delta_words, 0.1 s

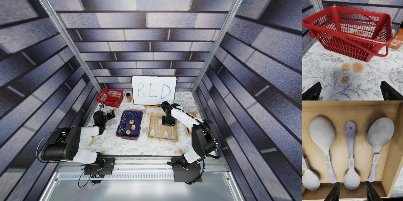R 136 713 314, 0 100 -1, 99 0 -14, 41. L -400 707 444, -15 43 89, 98 -3 18, 95. Camera 799, 0 77 63, 100 0 0

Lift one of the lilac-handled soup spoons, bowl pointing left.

R left 3 down 31 near 3 ccw 1 close 1
